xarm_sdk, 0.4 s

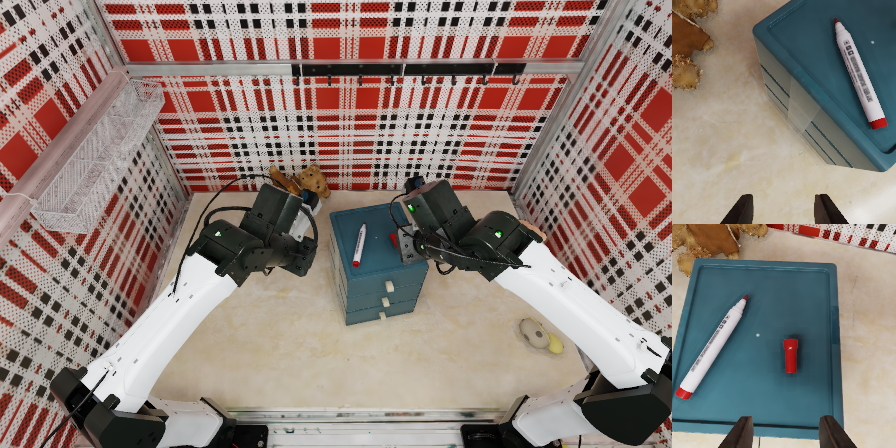R 311 -87 323, 66 18 -73, 26 -97 0, 37. L 296 123 302, 55 -31 -77, -48 -88 0, 35. Camera -123 56 881, 64 0 -77, 0 -100 -1
right.set_servo_cartesian([310.6, -87.3, 323.2, 180.0, -43.5, 15.1])
right.set_gripper_position(345)
left.set_servo_cartesian([295.9, 122.7, 302.4, 179.8, -39.2, -28.6])
left.set_gripper_position(326)

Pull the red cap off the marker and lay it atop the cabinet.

right.set_servo_cartesian([305.2, -92.2, 337.3, 179.6, -45.1, 14.8])
right.set_gripper_position(354)
left.set_servo_cartesian([295.9, 122.7, 302.4, 179.9, -39.1, -28.8])
left.set_gripper_position(344)
